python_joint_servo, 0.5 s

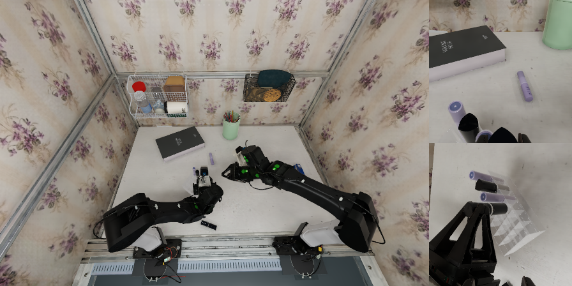R joints 44 80 62 -28 -17 48, 246 2 197, 29 67 -68, 16 -74 -66, 36. L joints -60 83 28 22 -59 -28, 279 106 136, 96 6 -26, 6 -100 -2, 20. Camera -135 70 879, 64 -2 -77, -2 -100 1
right.servo_j([0.768, 1.403, 1.090, -0.483, -0.292, 0.840])
right.gripper.move(0.036)
left.servo_j([-1.045, 1.442, 0.497, 0.379, -1.038, -0.483])
left.gripper.move(0.020)

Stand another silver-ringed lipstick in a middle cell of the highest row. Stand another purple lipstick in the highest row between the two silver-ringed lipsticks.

right.gripper.move(0.037)
left.servo_j([-1.046, 1.483, 0.505, 0.359, -1.035, -0.478])
left.gripper.move(0.014)
